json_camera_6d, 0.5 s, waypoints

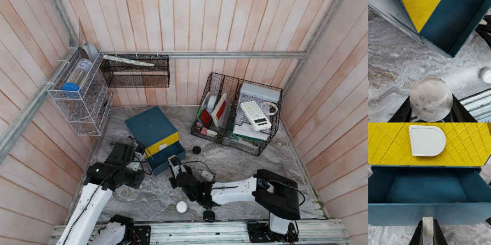R -53 202 828, -51 -40 76, 84 -43 33, 14. L -192 219 733, 12 30 95, 93 29 -21, 48. Camera 888, 0 -63 -78
{"right": {"position": [-0.053, 0.202, 0.828], "rotation": [-0.196, -0.810, -0.552, 0.840, -0.430, 0.332], "gripper": 0.014}, "left": {"position": [-0.192, 0.219, 0.733], "rotation": [0.343, -0.907, 0.244, 0.931, 0.294, -0.215], "gripper": 0.048}}

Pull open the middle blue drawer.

{"right": {"position": [-0.015, 0.239, 0.803], "rotation": [-0.210, -0.819, -0.534, 0.846, -0.426, 0.321], "gripper": 0.009}, "left": {"position": [-0.187, 0.217, 0.732], "rotation": [0.347, -0.911, 0.223, 0.925, 0.294, -0.241], "gripper": 0.043}}
